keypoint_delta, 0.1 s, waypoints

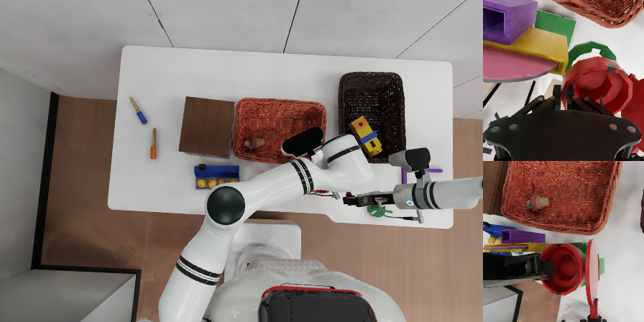R 293 749 -46, -50 86 -10, 85 51 16, 16. L 193 772 -9, 7 99 -15, 91 0 42, 6. Camera 955, -1 100 8, 100 1 0

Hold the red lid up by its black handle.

R500500499514509505487492500 L500505500494499498505499504
